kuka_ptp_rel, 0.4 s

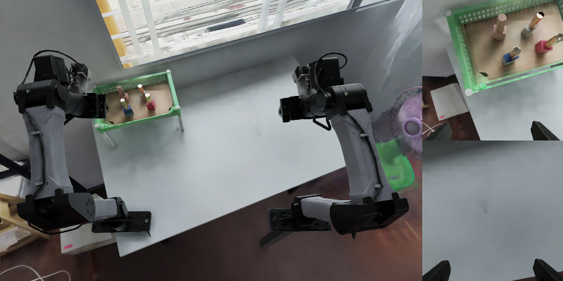R joints 7 71 86 -75 -3 0, 274 -263 287, 49 12 -86, 15 -99 -5, 83. L joints 11 75 93 -79 7 10, 283 350 301, 49 -2 -87, -1 -100 1, 79. Camera -175 -8 937, 47 0 -88, -2 -100 -1

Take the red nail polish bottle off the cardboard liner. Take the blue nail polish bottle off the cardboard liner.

R: PTP_REL {A1 13.35, A2 -0.47, A3 -5.38, A4 9.23, A5 5.88, A6 7.47}
R: GRIP(75.4)
L: PTP_REL {A1 -1.43, A2 -1.46, A3 -4.09, A4 4.35, A5 0.29, A6 -0.30}
L: GRIP(67.0)
